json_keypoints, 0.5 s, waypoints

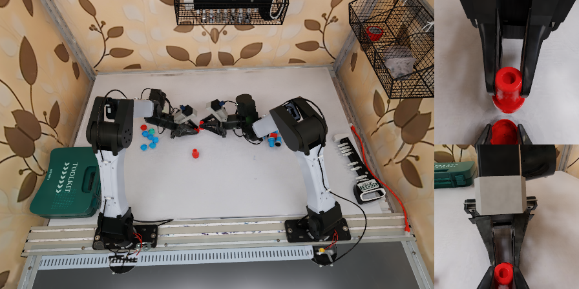R 399 55 56, 11 97 -20, 99 -11 -3, 17. L 403 90 13, -3 -87 -49, -100 3 1, 25. Camera -174 10 831, 52 -1 -85, -3 -100 -1
{"right": {"points": [386.0, -61.7, 79.6, 380.2, 57.3, 56.1, 417.2, 53.1, 55.0]}, "left": {"points": [406.6, 194.7, 72.6, 380.3, 91.1, 13.6, 424.8, 89.7, 13.0]}}

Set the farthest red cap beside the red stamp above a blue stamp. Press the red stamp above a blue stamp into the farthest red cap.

{"right": {"points": [388.1, -46.1, 67.9, 390.1, 72.3, 45.0, 412.9, 69.6, 44.9]}, "left": {"points": [406.4, 194.7, 72.5, 382.4, 91.0, 13.6, 422.0, 89.7, 13.0]}}
